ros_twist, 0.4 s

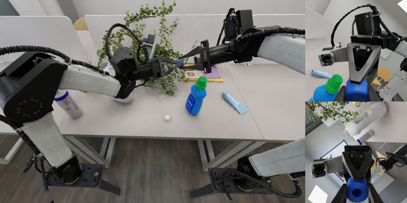R 312 -87 291, 11 93 -34, -59 -22 -78, 30. L 311 -69 287, 9 -98 19, -81 4 59, 30. Camera -86 2 548, 64 3 -77, 3 -100 -1

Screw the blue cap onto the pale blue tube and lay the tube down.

right_twist: {linear: {x: 0.000, y: 0.000, z: 0.000}, angular: {x: 0.00, y: 0.00, z: 0.00}}
right_gripper: {position: 0.027}
left_twist: {linear: {x: 0.000, y: 0.000, z: 0.000}, angular: {x: 0.00, y: 0.00, z: 0.00}}
left_gripper: {position: 0.023}
